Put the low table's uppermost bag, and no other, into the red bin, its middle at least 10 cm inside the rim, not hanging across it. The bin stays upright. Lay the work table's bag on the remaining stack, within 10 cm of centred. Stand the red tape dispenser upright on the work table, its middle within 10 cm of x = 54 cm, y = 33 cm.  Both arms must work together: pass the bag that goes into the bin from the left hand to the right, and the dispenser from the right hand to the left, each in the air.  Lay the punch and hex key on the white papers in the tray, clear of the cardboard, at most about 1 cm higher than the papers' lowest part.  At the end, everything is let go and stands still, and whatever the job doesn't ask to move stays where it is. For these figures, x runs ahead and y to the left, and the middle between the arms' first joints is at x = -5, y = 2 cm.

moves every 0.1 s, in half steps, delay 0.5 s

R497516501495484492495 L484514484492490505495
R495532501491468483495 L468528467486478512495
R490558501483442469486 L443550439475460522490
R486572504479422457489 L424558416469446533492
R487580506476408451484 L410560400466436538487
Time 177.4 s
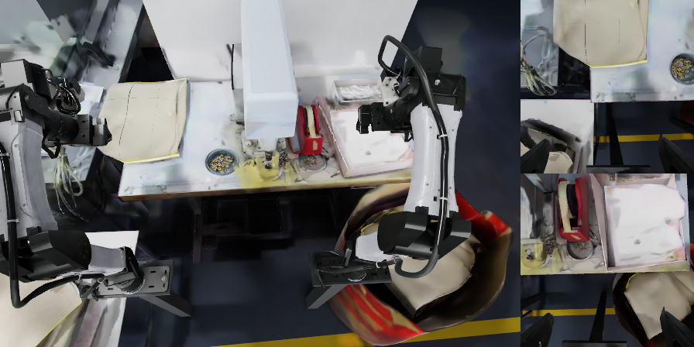C559 R574647373497589545600501505092 L397646362498589546600500505092

R490582506476402446489 L399560396463430543491
R491584507476400446484 L395562394462426545488
R492584505475398444489 L395562394463426548491
R495582504475398444484 L395558394463426550487
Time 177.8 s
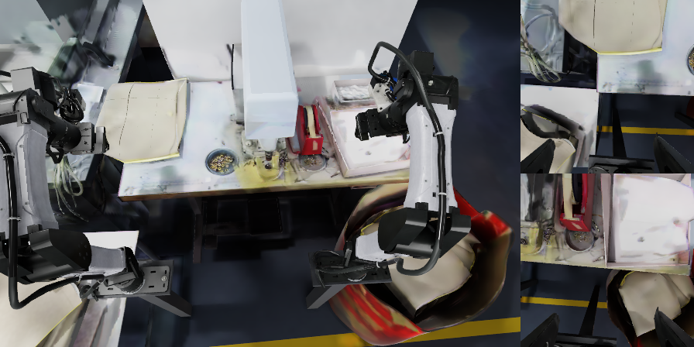C559 R572653372496592539598495521079 L393653357489593535599506514082

R496582502473398444488 L395554398465428551491
R498582503473398444484 L398560402464430553488
R497582505473398444489 L404566404461432554492
R500586512473398447488 L416580411461434558492
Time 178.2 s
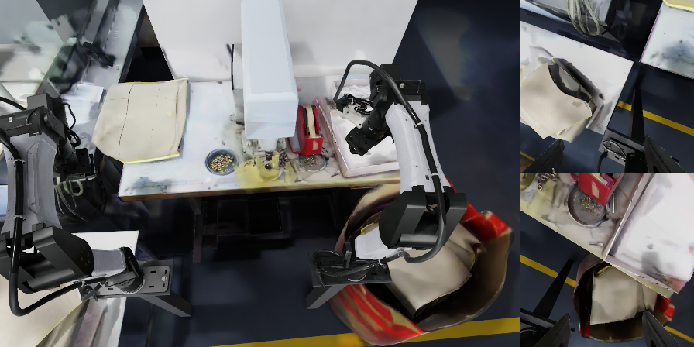C559 R569667372503597525573481566058 L380667341466594505587529539066

R501590517471402450492 L422592419462438564495
R505592526472412460495 L438606433466442568500
R507594532474422469500 L448612443469448572500
R506574529478438478500 L458618457474456575500
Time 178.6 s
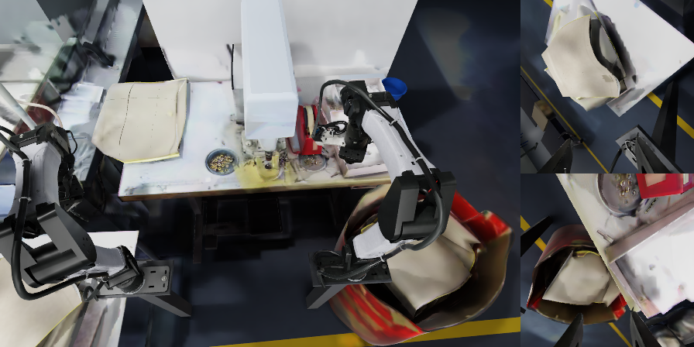C559 R566682373517597517525479595036 L366680325452582470561556556050

R504558521480450483500 L465622465476460579500
R503530511488466488500 L473616475486470575500
R504514505493480491500 L470612492496478574500
R503506502496488495500 L473600503504488568500
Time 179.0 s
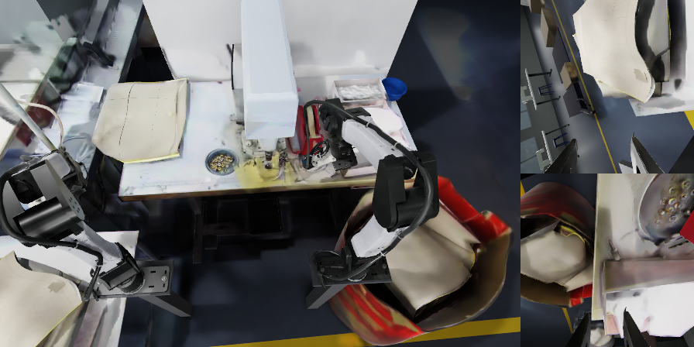C559 R565698377530594517476490597026 L356701313450559436528581552044

R502502504499492497500 L480596502506494557500
R501502503 L486574501506498545500
L486558504506500536500
L486532508507502527500
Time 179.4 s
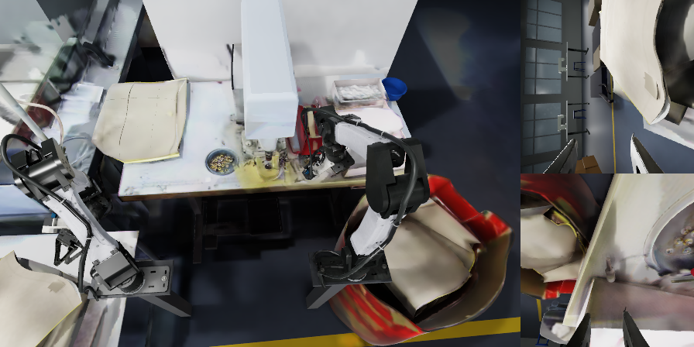C559 R565707380532593516455500589026 L354725305452529417497594534044

L487514511508502518500
L488502509506502513500
L488502509506502510500
L488502509504502509500
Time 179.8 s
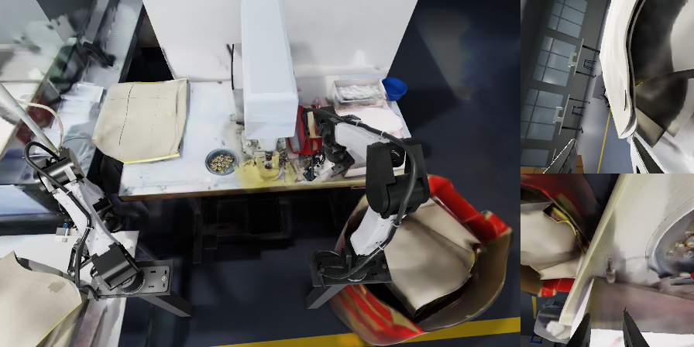C559 R565707380532593516452501588026 L353741304451515414476592531044

L488502509503502506500
L491502507
L496502500
L498500499
